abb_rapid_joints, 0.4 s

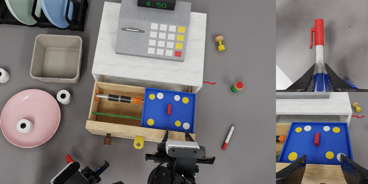R joints 63 68 51 -33 46 46, 254 -108 189, 84 3 -55, 0 -100 -5, 50. L joints -72 86 48 -65 -27 -121, 132 161 49, 35 34 -87, 73 -69 3, 9. Camera 160 5 907, 28 0 -96, 6 -100 2
T_ROB_R: MoveAbsJ [62.6,67.8,51.0,-33.2,46.4,45.7], vmax, fine, tool0;
T_ROB_R: g_MoveTo 49.7;
T_ROB_L: MoveAbsJ [-71.6,85.7,48.1,-64.8,-26.9,-121.2], vmax, fine, tool0;
T_ROB_L: g_MoveTo 9.2;

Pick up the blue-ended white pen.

T_ROB_R: MoveAbsJ [63.8,56.5,44.9,-27.9,43.5,36.9], vmax, fine, tool0;
T_ROB_R: g_MoveTo 50.2;
T_ROB_L: MoveAbsJ [-71.1,77.0,54.4,-78.1,-23.2,-119.9], vmax, fine, tool0;
T_ROB_L: g_MoveTo 0.0;
